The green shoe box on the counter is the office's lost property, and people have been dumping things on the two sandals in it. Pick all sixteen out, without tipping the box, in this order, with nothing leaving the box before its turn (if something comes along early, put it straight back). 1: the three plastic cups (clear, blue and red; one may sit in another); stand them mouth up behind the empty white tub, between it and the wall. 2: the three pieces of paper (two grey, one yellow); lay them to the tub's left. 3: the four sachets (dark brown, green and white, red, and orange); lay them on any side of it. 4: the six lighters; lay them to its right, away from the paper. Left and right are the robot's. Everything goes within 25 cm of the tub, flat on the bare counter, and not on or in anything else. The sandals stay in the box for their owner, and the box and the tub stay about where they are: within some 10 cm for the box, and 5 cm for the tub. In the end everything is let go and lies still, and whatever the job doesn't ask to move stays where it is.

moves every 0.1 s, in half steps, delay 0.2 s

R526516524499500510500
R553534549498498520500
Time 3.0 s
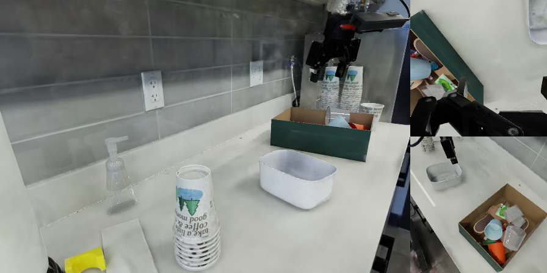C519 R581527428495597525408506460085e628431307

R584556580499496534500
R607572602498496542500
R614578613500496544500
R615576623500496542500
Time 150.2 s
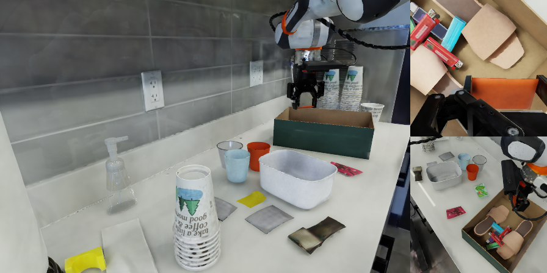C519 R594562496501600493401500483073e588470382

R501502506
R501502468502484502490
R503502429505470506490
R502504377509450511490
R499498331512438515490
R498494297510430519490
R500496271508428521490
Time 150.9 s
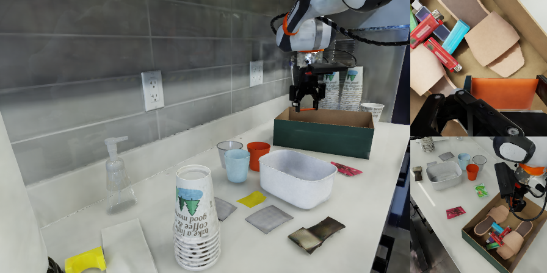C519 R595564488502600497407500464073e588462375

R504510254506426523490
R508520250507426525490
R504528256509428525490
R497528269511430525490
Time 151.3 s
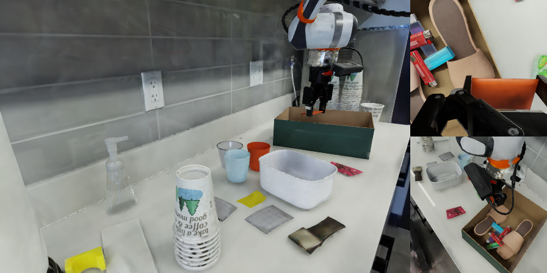C519 R596565458495600500429496430073e597443355

R491532282511434525490
R489538290513436527490
R488542298513438527490
R491546304513440527490e634484392
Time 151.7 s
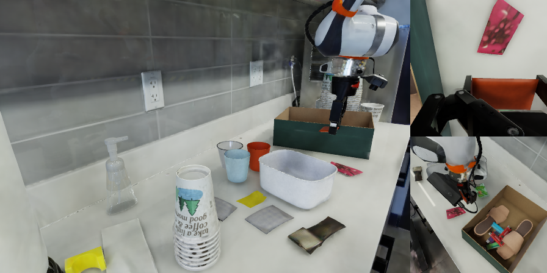C519 R597571429488599499456494410073e613433339

R490546312515438527490e621494402
R493548322514438525490
R494560360514442523490
R492572394514448521490
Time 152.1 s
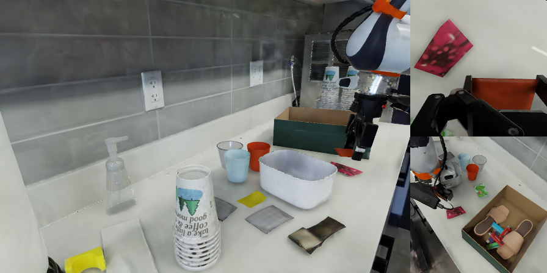C519 R597579405481598497483494402073e625431331

R492578438512466517490
R497580470509480509490
R509572491506490499490e474518599
R518564502506494495490e483522594
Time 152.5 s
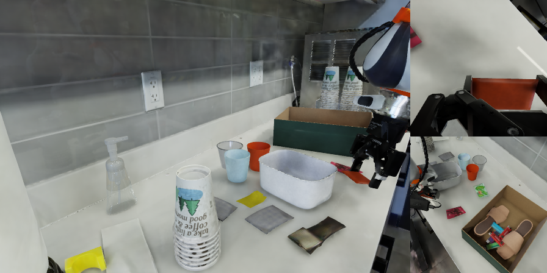C519 R594588392470595496505497400073e631432332

R523550510505498493490e487518572
R523536512505500493490e491514551
R521522510504502496490
R517510508
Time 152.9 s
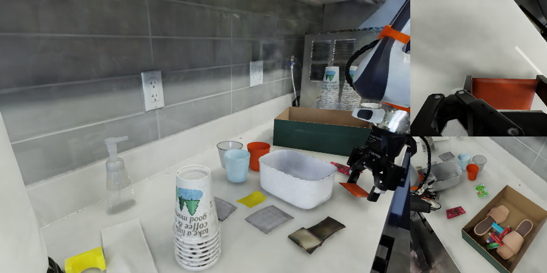C519 R594595391471596496508498400073e630434341

R515504511
R515504511
R515504509
R511502507
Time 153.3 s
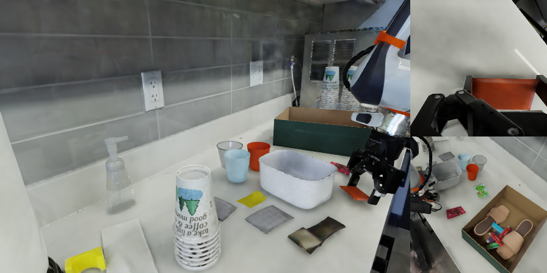C519 R595596391472596496508498400073e629434343

R506500503
hold
hold
hold
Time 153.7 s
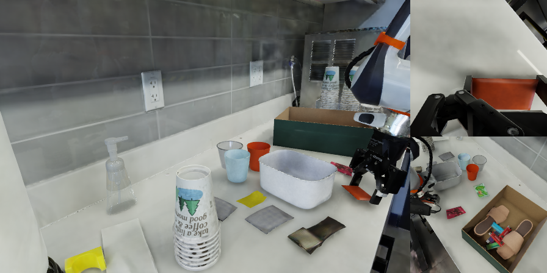C519 R596596392472596497507499400073e629434344

hold
R498500500500500500514
R498500500500500500507
R498500500500500500507
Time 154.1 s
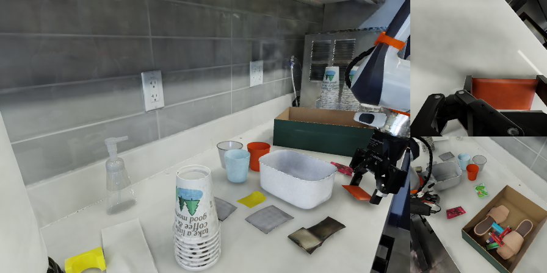C519 R596596392473596498507499400077e629434344

hold
hold
hold
hold
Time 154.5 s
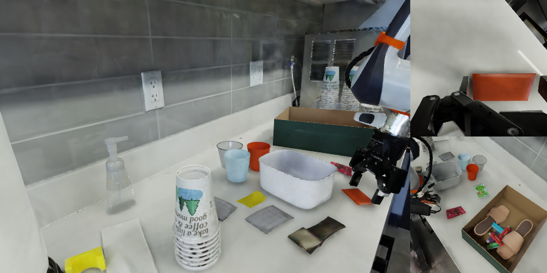C519 R596596392472596498507500400080e629434342

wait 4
R504470500
R508438501
R514388501e547474321
R523346492e573486258
R539328504493510495500e572494248
R549308523493520491500e569502246
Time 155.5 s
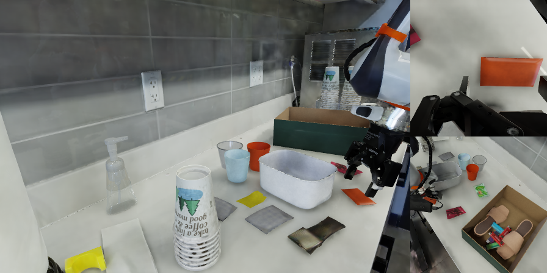C519 R592590394469595499508501400080e631433337

R564312554495546486500e546500276
R580324579492568481500e516498312
R594352601490586477500e481494371
R595390607484596477500e454490438
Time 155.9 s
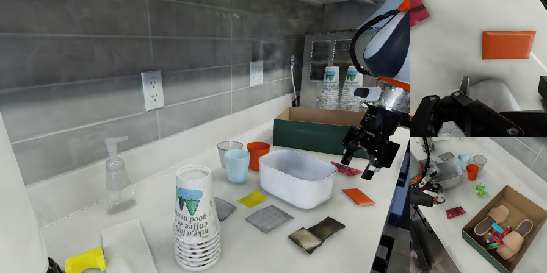C519 R591575399467594498501498400080e636432323

R578436597480594482500
R557480585475584486500
R544508582473580487500
R543520588471580489500
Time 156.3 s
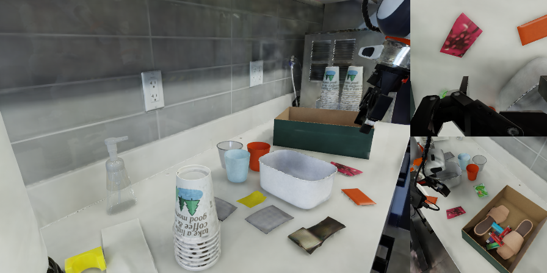C519 R603556420474596512450498414080e632431314

R542526596471580489500
R542530600471580491500
R540532599471580491500
R537536595471580493500
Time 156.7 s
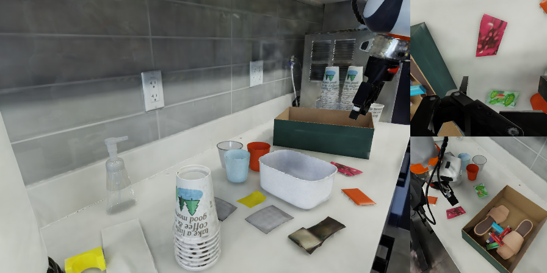C519 R608554434481597514423494437080e626430324

R535538591471580493491
R533540589473580493491
R533542591473580493488
R533544591473580493495
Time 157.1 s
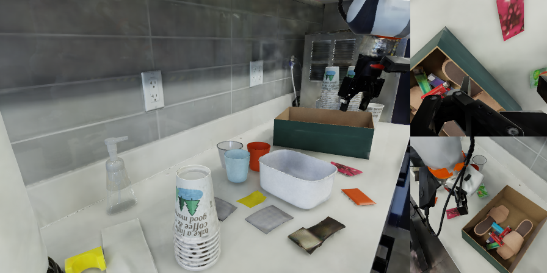C519 R614554450488598514404492473071e618432337

R535546595473580495492
R538548597473582495500
R540550599473582495492
R540552599473582493495
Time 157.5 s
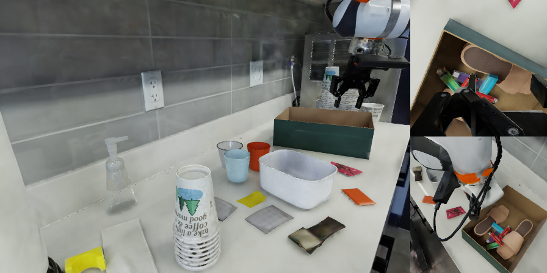C519 R618554465493599512401492513061e611437351

R535552589475572492493
R530554577477564494500
R521550546480544496500
R514546519482526498500
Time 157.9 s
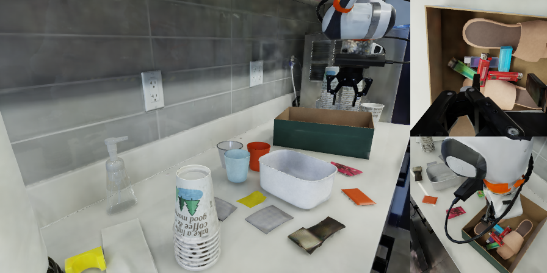C519 R622556480498600508412494548053e606445364

R510540497484514498500
R507536485484510500500
R504534480486508499500
R504534478486506501500
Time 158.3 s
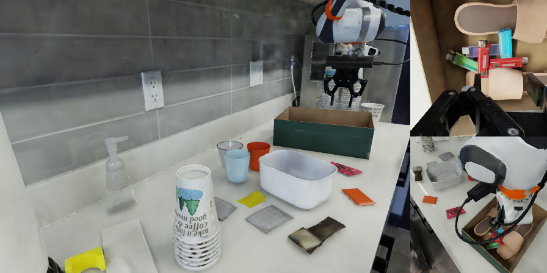C519 R624557485500600505417497556053e604450371

R504530483488504501500
R503522490492504501500
R502512496
hold
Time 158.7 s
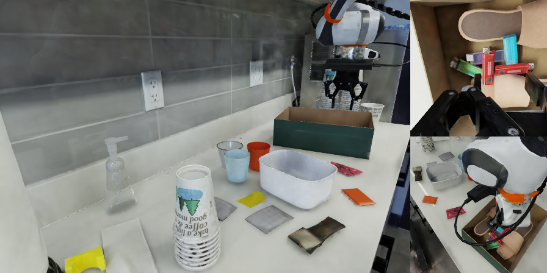C519 R624561482500600500418500558053e603452372

R496498500
R496494500
R498496498
R498498498
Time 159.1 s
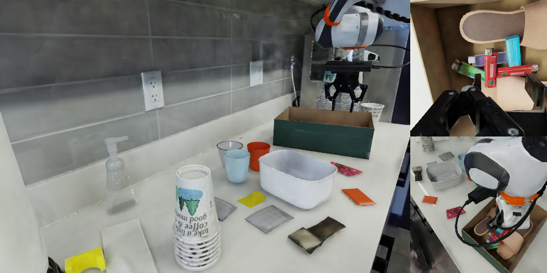C519 R624562483500600500419500558053e603453373

R498498496
R500498496
R500498496
R500498496
R500498496
R502536500499498494488
R504576504497498488488
R509612507496498484486
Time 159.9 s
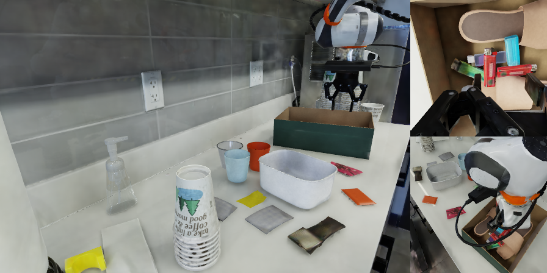C519 R624563482500600499419501558046e602454374

R513640513498498482495
R515630513501498486500
R515610513501500490500
R511568513503500494500
